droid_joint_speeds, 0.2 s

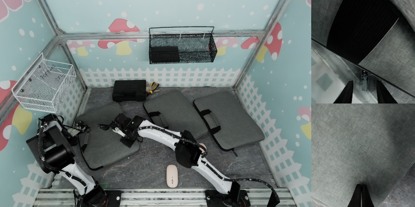R joints 60 147 137 -62 -1 -1, 280 192 44, 14 28 -95, 88 -48 -2, 0. L joints 38 105 65 -39 5 77, 288 520 17, 19 5 -98, -60 -79 -16, 36. Camera -124 36 886, 63 0 -78, 0 -100 0

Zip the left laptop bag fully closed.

[0.00, 0.00, 0.01, 0.00, 0.00, 0.00, 1.00, 0.00, 0.00, 0.00, 0.00, -0.01, -0.01, 0.63]
